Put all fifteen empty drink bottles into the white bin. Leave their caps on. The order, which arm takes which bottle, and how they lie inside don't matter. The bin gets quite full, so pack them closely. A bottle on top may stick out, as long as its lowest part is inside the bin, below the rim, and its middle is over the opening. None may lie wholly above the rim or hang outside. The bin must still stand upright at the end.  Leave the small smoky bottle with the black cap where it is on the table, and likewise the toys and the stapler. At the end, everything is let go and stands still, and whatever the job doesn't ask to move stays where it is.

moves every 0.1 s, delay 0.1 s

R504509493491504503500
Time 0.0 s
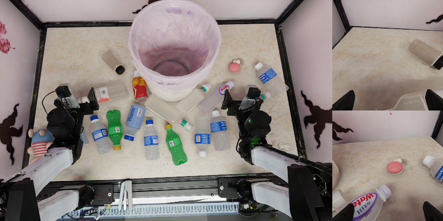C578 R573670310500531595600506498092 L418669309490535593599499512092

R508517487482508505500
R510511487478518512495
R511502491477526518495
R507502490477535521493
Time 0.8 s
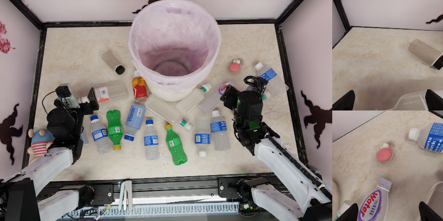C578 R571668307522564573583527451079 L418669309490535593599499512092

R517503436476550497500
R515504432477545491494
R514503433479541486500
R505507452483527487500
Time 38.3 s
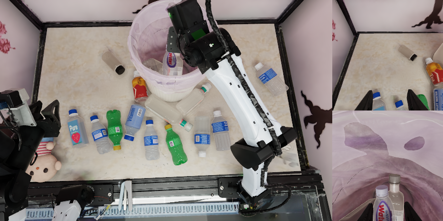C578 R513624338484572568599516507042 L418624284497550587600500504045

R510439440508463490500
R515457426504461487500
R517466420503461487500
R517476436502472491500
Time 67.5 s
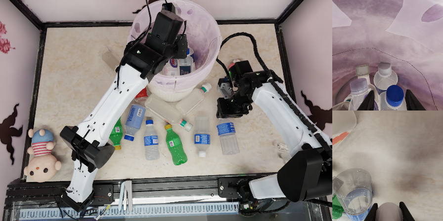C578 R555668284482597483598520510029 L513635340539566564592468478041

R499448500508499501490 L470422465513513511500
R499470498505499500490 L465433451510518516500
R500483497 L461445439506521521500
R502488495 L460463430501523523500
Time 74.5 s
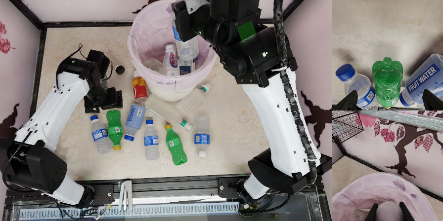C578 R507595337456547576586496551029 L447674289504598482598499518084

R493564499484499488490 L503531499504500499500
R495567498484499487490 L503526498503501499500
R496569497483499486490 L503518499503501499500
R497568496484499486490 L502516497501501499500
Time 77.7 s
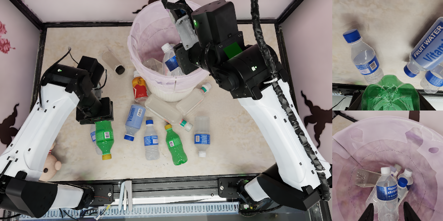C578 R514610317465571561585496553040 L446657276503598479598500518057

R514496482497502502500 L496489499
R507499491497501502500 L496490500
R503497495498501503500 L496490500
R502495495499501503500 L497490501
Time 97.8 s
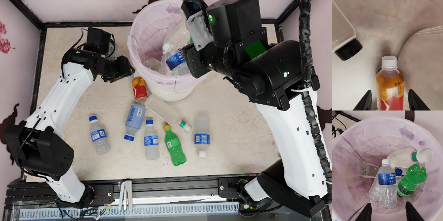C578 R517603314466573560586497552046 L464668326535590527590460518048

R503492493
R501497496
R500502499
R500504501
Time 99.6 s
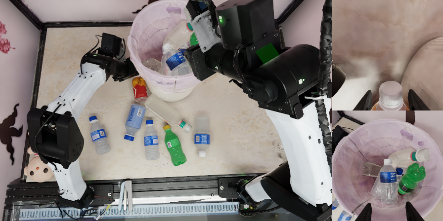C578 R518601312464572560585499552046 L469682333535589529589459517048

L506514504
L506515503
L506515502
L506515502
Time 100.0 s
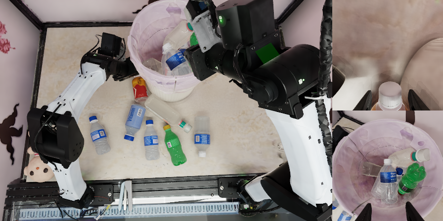C578 R518601312464572560585499552046 L469682334535589530589459517048

L505513501
L503507500499500501460
L502501501500499500460
L500498502501499500471
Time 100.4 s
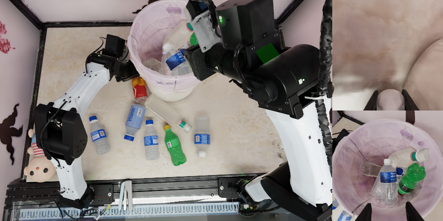C578 R518601312464572560585499552046 L470686334535590527590460518030

L500498502501499500471
L500498501501500500471
L499499498499500500490
L498499495498501500490
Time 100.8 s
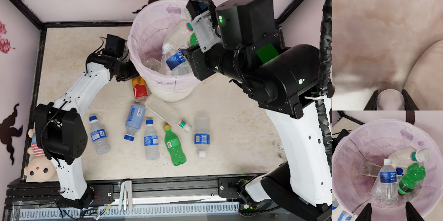C578 R518601312464572560585499552046 L470686334534590528590460518030

L496495490496501501490
L493491484493501502490
L488470480492502502490
L484451478492502502490
L483430479495502500490
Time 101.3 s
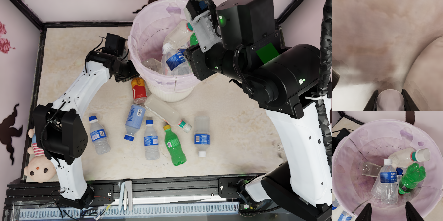C578 R518600312464572560585499552046 L470682331533592522591463520030

L480416480499501499490
L484420487504500498490
L489432494507500497490
L494460493504501498490
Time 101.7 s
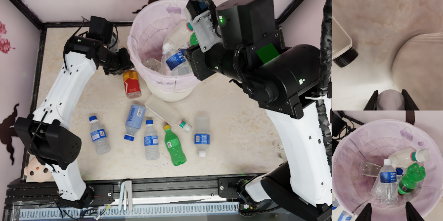C578 R518600312464572560585499552046 L466659332533590528590461519030

L496481492
L495491490
L496491491
L496491493
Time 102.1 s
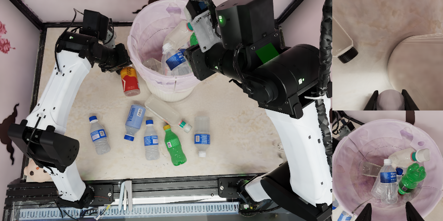C578 R518601312464572560585499552046 L465657331533590528590461519030

L496490494
L497491494
L498491495
L500493497
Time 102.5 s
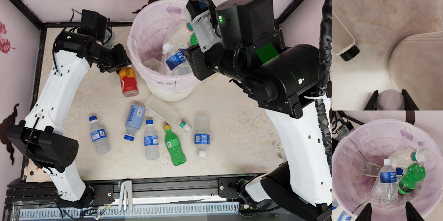C578 R518601312464572560585499552046 L464655330534590528590460518030

L500498498
L500504499
L500506499
L499505500
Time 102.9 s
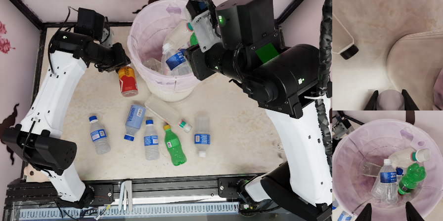C578 R518601312464572560585499552046 L465653330535589528590459517030

L500505500
L500503501
L500503501
L500503501
L500503501
L500503501
R513503493496506501500 L494497489498502503490
R525506486491511502500 L488490478497505506490
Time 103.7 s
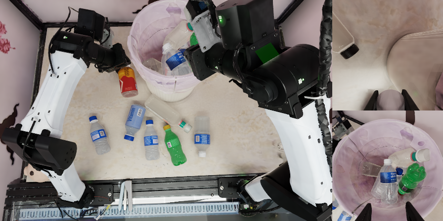C578 R518601312464572560585499552046 L465654329535590528590460517030

R548509473487519503506 L482467472502508507490
R566508460484525504506 L478442470509511507490
R570513452483528505509 L483414484523512505490
R565520452482528505506 L490399498534513503490
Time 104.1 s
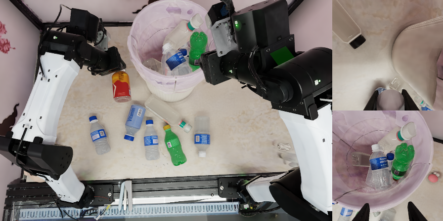C578 R535605305475580555594508532054 L460644322533590527593464508030

R547543461479524505508 L501393511542515501490
R533560472476521505505 L508395517545516500490
R516573479474516505507 L517398518546518499490
R504575484475513507505 L525397516546519498490
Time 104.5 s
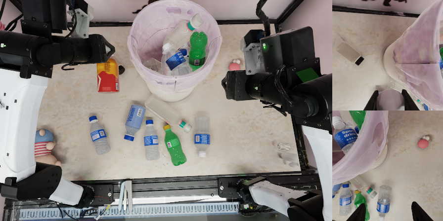C578 R549619296485590541599513509062 L460617324537577552593465484030

R491573484477507509508 L535396509547522498490
R483573483478503510506 L542393503549524498490
R476574480479498510508 L552398494549527498490
R471575476479495510505 L559401488549529498490
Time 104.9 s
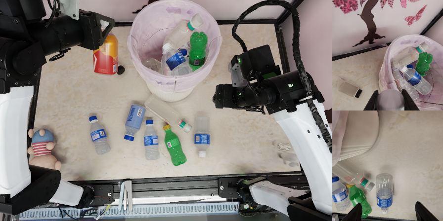C578 R548648290482598513598518497074 L470590328552549570585479451030

R479559474481495505500 L567419485546532499490
R485545472484495502500 L573435484543534499490
R492523480490497500500 L576472491532532501490
R497511485494499500500 L576504498522530503490
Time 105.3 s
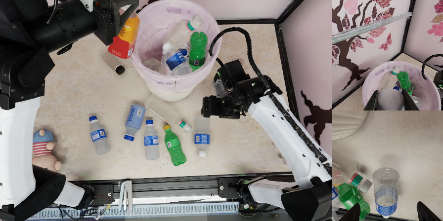C578 R543664283480598496598520498076 L490572323574524562564502423030

R498504490496499501500 L558523505510520503490
R499504489496500501500 L540527507502511503490
R499504489496500500500 L521509504503505500490
R499504488496500500500 L511496501504503499490
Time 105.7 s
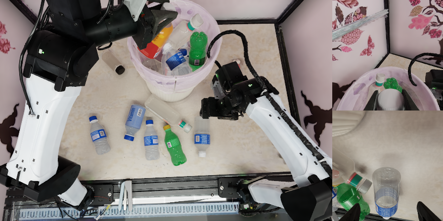C578 R543665283480598496598520499076 L506584325583527549550505414030

R499502490496500500500 L506491500505502498490
R499501493 L506491500505502498490
R500499495 L506492500505502498490
R501500496 L506492501505502498490
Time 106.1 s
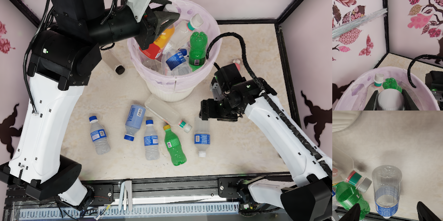C578 R542665282479598494598521498076 L506583325583527549550506413030

R501500497 L505493501504501498490
R501500498 L503495501503501499490
L502498502
L502500501
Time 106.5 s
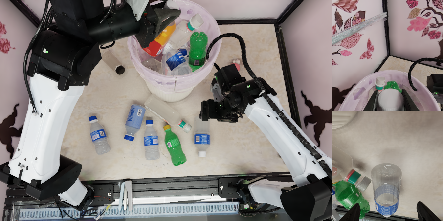C578 R542665281480598493598520498076 L506582325584524549549508413030

hold
L500498500
L500497499
L500497499
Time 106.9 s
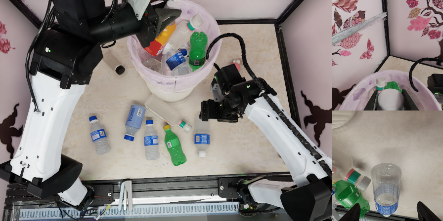C578 R543666281480598492598520498076 L506582326584524549549508413030

hold
hold
L500503499
L500504500
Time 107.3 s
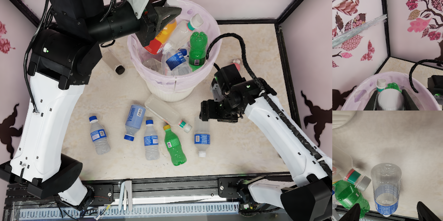C578 R543666281480598492598520498076 L506581326584523550549509413030

L500504500
R497503505503501501500 L506512498498503502490
R494506511505502502500 L512519496498506503490
R491514513506503502500 L519537496495509506490
R488519514507503503500 L523553498491511508490
R487527510506503502500 L521564500487510509490
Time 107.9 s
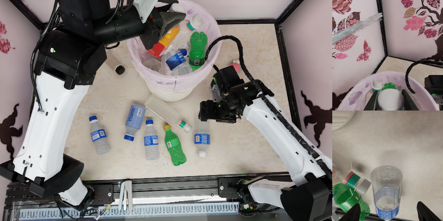C578 R542668281479598494598521497076 L510584324586525545544510411030

R486532509505503502500 L517568500485509509490
R488532506503502501500 L512564497484507509490
R489531506 L510558494485507508490
R493526504501501500500 L508553493486506507490
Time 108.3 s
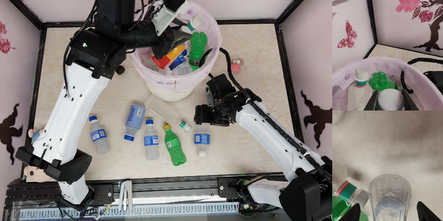C578 R538678280478598496598522496076 L516606325586539532535499406030

R495522502500500500500 L507552492486506506490
R498516501499500499500 L505545493488505505490
R499513499498499499500 L504538495489504505490
R499509500 L502527496492502503490
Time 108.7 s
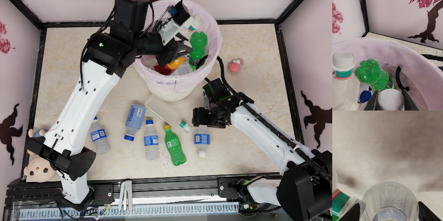C578 R538683279479598494598521496076 L518619324585547524532490406030

R499507501 L502519497494501502490
R499506501 L501509496497501501490
R499506501 L501505497
R499506501 L500504497
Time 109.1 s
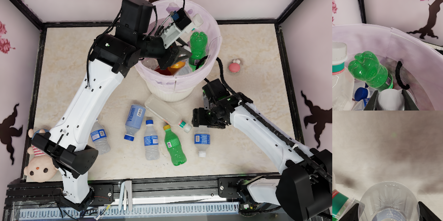C578 R538683278479598494598521496076 L518623324584549522531488406030

R499505501 L500504498
R500503502 L500504498
R500501502500500500460 L500504498498501500514
R500500501500500500460 L500504498498501500512
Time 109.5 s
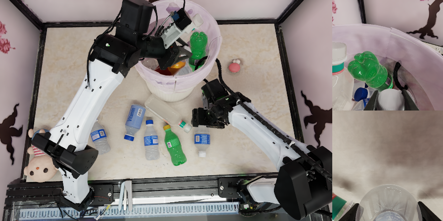C578 R538685279479598493598520496061 L519622324584549522531488406030

R500500501500500500460 L500504498498501500511
R500500501500500500460 L499505498
R500500501500500500460 L499505499
R500500501500500500460 L499504500
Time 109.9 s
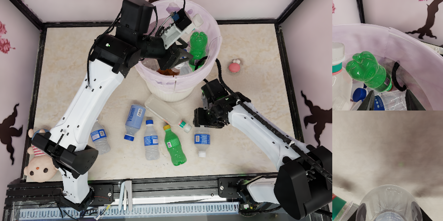C578 R538685279479598493598520496060 L519624323585550520530486406041

R502499497499500499490 L499499501500499501500
R503498494497500499490 L498498503500497501500
R507491489495499498490 L494494506500493502500
R511484483493499497490 L490490509501489504500
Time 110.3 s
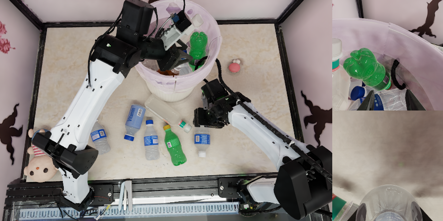C578 R538685278480598492598520496060 L518624323584550520531486406041

R516463479491500496490 L479475509501478507500
R518443478492500497490 L469457507503469509500
R515425478497501499490 L454448496501460513500
R512419474500502500490 L443441484501454516500
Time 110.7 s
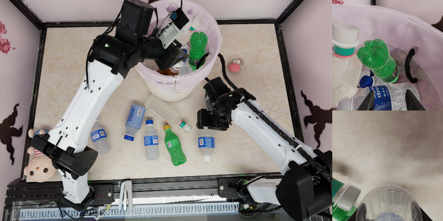C578 R541676275483597485598517495060 L514625325575559531548486413041

R505434480504500501490 L438452474499455518500
R500450489507500503490 L438470469497458519500
R499472493504500502490 L455485475497471514500
R500484494 L473491482499483509500
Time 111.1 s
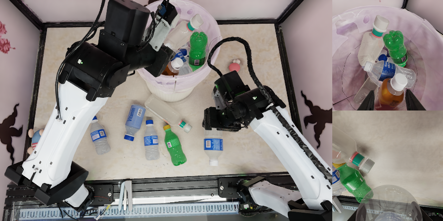C578 R541657272480598492598520497060 L500612316546571553578496438041

R501489495 L484492491501490505500
R501490496 L488490495502493502500
R500490497 L489487497503494500500
R500490497 L490486498503495500500
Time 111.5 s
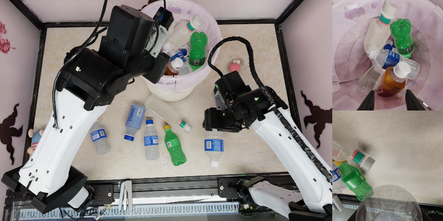C578 R542657271480598491598520496060 L498613314541574554581498441041

R500490498 L491485498504496499500
R500492499 L492484498504496499500
R500496499 L493484498504496499500
L495487499503497499500
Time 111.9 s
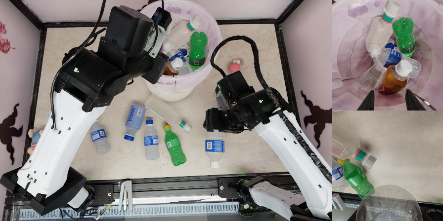C578 R542654271479598494598521496060 L497612313539573556582499443041

L498492500
L500497501
hold
hold
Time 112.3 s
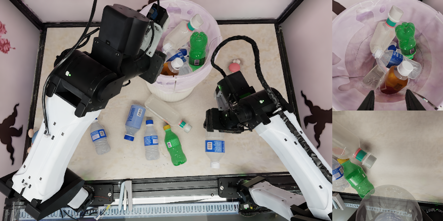C578 R542654271479598493598521496060 L496609313538572558584500445041

L501502500
L501502500
L502502500
L501502500
L501502501
L501503501
L501502501
R497489503503499504490 L491494504502497499500
R494476505505499508490 L481486508504492498500
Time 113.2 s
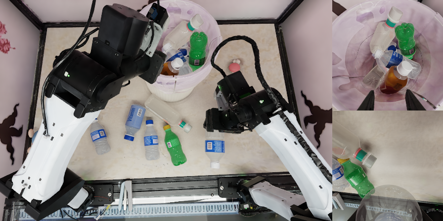C578 R542654271479597493598521496060 L496609313538572558583500445041

R489448515515498515490 L457478508505485498509
R486425524524496521490 L434470507506479498509
R480411529532491524490 L416478501502474499511
R475407530536487525490 L411491495498473501506
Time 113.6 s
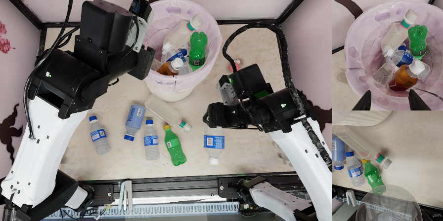C578 R537634277461591512592539504060 L481603315529569566591500459052

R468410529537480524490 L425523489488477503509
R464411531540477524490 L439547487481481503507
R461411532543474522490 L461569486475487502510
R460412533545473520490 L476579484472491500507
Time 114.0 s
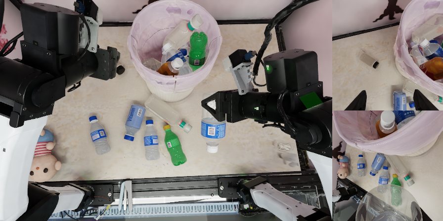C578 R528607283436570532577553537060 L459613312512579560598499481064

R459415533546472518490 L493579480472497498510
R459419532547472516490 L503578478472500496507
R462423527548472514490 L514579475472504494510
R463424522550472513490 L521582473471507493507
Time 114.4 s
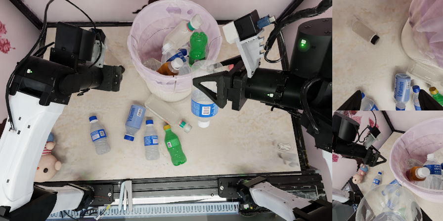C578 R518586290419546537557544570060 L458633306512591539598494483076

R463434521552471511490 L529579468473510492510
R463444522552471509490 L535573464475512491506
R461476533545473506490 L528556465480511494506
R458503542537475503490 L519543470484509498500
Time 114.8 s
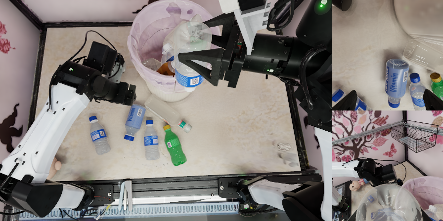C578 R506567298405519526527507596060 L466659295520598508596483478087

R466526543520483500490 L508526481490505499500
R474534540507491499490 L502516488493503500500
R487520523504496499490 L500510492495501500500
R494502510506498501490 L500509492495501500500
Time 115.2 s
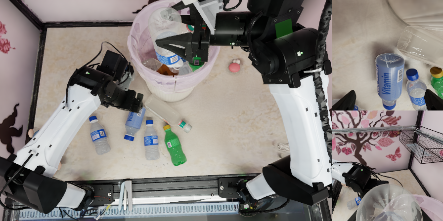C578 R497579310403520515515501599060 L468663293520598502595481476089

R497492503507498502490 L500510492495501500500
R498492502506498502490 L500509492495501500500
R498494503506499502490 L499509493496501500500
R498496504505499502490 L499507494497501500500
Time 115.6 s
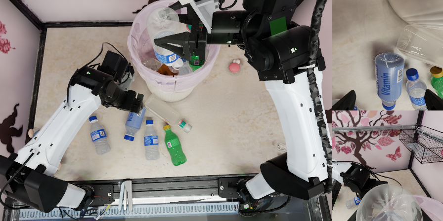C578 R497578310403519514514498599060 L468665292521598500595480476089

R498498505504499501490 L499503496
R498500504
R499502504
R499503503
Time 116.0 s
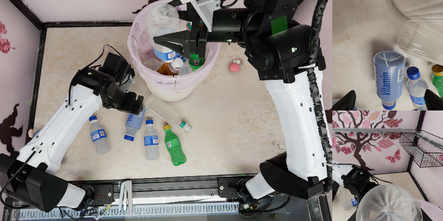C578 R496577310403518514513495599060 L468666291521598499595480476089

R500502502
R500502502
R500502501
hold
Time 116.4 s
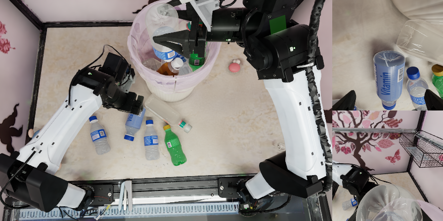C578 R496577311403517514513494599060 L468666291521598499595480476089

hold
hold
R497505502503497501490 L506503505501501495500
R492510503506493501490 L512505511503502489500
R486526510505490500490 L514517514503502487488
